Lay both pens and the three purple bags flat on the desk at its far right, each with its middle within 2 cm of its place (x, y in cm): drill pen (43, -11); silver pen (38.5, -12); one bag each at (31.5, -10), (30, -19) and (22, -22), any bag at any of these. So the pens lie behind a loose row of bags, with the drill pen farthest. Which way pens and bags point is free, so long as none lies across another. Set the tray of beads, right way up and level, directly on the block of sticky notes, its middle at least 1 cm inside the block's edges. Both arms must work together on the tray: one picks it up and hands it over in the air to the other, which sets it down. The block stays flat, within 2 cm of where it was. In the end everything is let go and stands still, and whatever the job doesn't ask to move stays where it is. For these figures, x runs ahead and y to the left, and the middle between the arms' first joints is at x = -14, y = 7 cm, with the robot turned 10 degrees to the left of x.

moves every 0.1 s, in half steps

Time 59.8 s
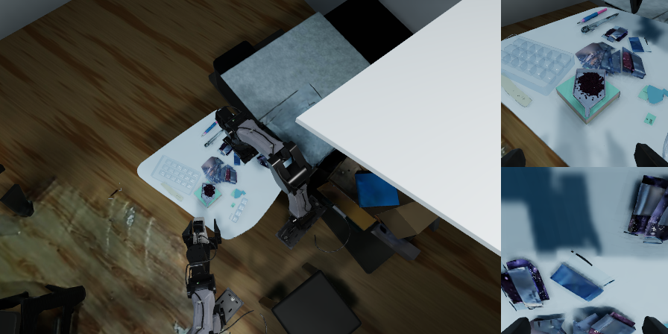C573 R496827365501600499565499424082 L458817300496542590600498506080

R629474480516538509500
R611480487517532510500
R585486495519524511500
R568494498519518509500
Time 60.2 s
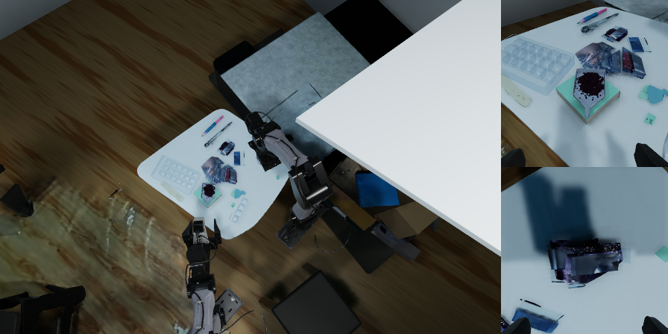C573 R515827360499600501550501414082 L458817300496542590600498506080

R542498503517510507500
R524500508515502506500
R509492514514498505500
R503486517514496505500
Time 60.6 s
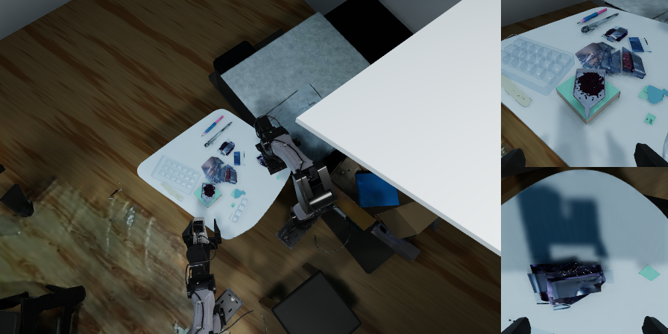C573 R521830358499600502545503411082 L458817300496542590600498506080

R500480517514496505500
R501480513511498505500
R502480511511498505500
R501480508509498504500
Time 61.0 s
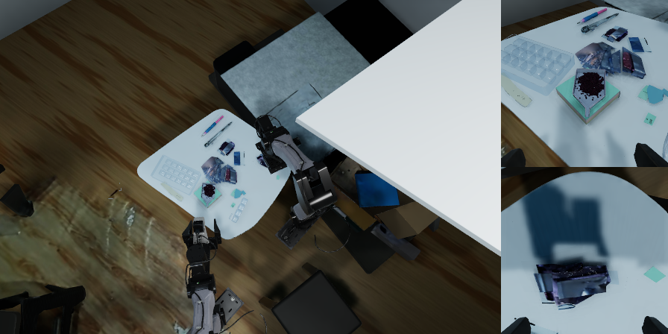C573 R521829359497600505545505411082 L458817300496542590600498506080

R501482508509498504500
R499490504506498502500
R500496503
hold
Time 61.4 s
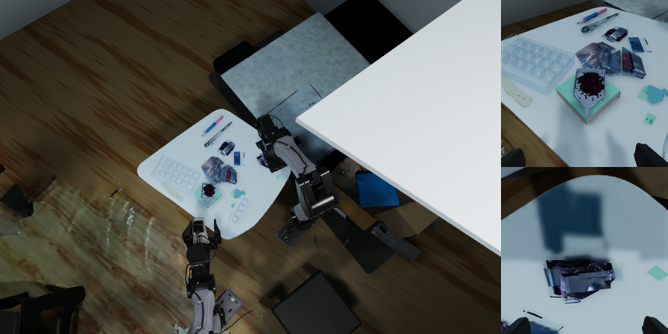C573 R520827360496600508546509412082 L458817300496542590600498506080

hold
hold
R503514502
R504526505500504500500
R504542505
